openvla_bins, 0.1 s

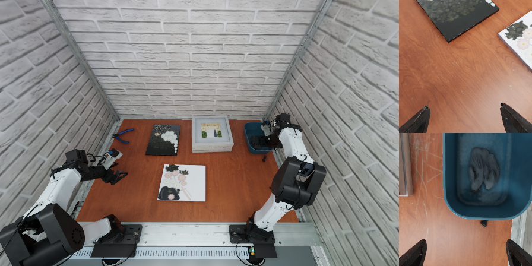R 360 70 795, -3 33 94, 100 0 3, 94. L -407 186 718, 38 10 92, 80 46 -38, 82. Camera 802, 1 -63 -78

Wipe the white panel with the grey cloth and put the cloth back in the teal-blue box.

128 129 129 128 128 128 254 128 128 128 128 128 128 223
